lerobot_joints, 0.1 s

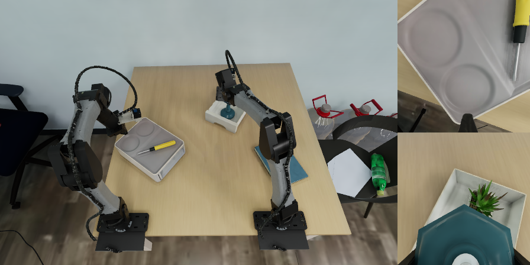R joints 24 124 108 -35 24 23, 545 -146 159, 70 -13 -70, -16 -99 2, 77. L joints 8 97 89 -76 13 76, 326 314 172, 12 -22 -97, -93 -36 -4, 0. Camera -195 -15 930, 56 2 -83, -1 -100 -3
{"right_j1.pos": 23.7, "right_j2.pos": 123.7, "right_j3.pos": 108.5, "right_j4.pos": -35.0, "right_j5.pos": 23.6, "right_j6.pos": 23.5, "right_grip.pos": 83, "left_j1.pos": 7.7, "left_j2.pos": 96.6, "left_j3.pos": 88.5, "left_j4.pos": -76.4, "left_j5.pos": 13.4, "left_j6.pos": 75.9, "left_grip.pos": 0}

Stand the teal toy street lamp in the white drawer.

{"right_j1.pos": 24.4, "right_j2.pos": 121.9, "right_j3.pos": 106.1, "right_j4.pos": -33.5, "right_j5.pos": 24.8, "right_j6.pos": 24.7, "right_grip.pos": 39, "left_j1.pos": 7.7, "left_j2.pos": 96.6, "left_j3.pos": 88.5, "left_j4.pos": -76.4, "left_j5.pos": 13.4, "left_j6.pos": 75.9, "left_grip.pos": 0}
